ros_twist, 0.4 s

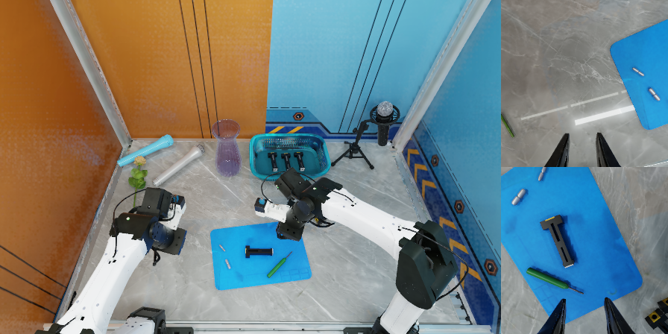R 271 -45 115, 9 28 -95, 94 -34 -1, 37. L 228 266 132, 32 -9 -94, -26 -97 0, 27. Camera -132 55 900, 64 0 -77, 0 -100 1

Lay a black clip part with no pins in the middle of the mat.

right_twist: {linear: {x: 0.020, y: -0.089, z: 0.029}, angular: {x: 0.04, y: -0.01, z: -0.26}}
right_gripper: {position: 0.038}
left_twist: {linear: {x: 0.000, y: 0.000, z: 0.000}, angular: {x: 0.00, y: 0.00, z: 0.00}}
left_gripper: {position: 0.027}
